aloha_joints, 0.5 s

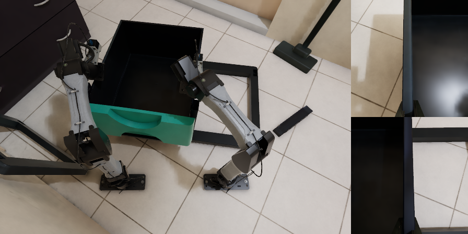R joints 37 87 98 -70 28 39, 327 -82 297, 64 -11 -76, -16 -99 0, 10. L joints 17 92 101 -62 19 21, 398 300 296, 64 -13 -76, -17 -99 3, 10. Camera -179 -5 994, 46 0 -89, 0 -100 0
[0.304, 1.603, 1.765, -1.090, 0.324, 0.360, 0.11, 0.646, 1.527, 1.713, -1.229, 0.490, 0.674, 0.11]

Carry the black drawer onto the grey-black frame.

[-0.092, 1.528, 1.720, -1.027, 0.052, 0.042, 0.00, 0.205, 1.314, 1.545, -1.096, 0.238, 0.263, 0.00]
